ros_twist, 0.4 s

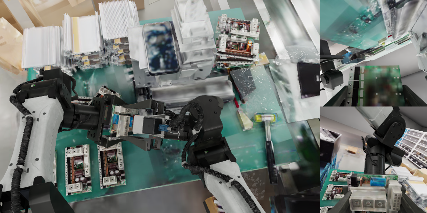R 275 31 264, 28 96 -3, 89 -25 38, 62. L 303 29 185, -4 -83 -56, 87 -30 38, 77. Camera 62 -15 802, 40 -7 -91, -16 -99 0

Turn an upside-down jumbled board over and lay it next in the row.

right_twist: {linear: {x: -0.007, y: 0.001, z: 0.001}, angular: {x: 0.00, y: -0.01, z: 0.05}}
right_gripper: {position: 0.047}
left_twist: {linear: {x: 0.003, y: -0.001, z: 0.002}, angular: {x: -0.01, y: 0.01, z: 0.00}}
left_gripper: {position: 0.094}
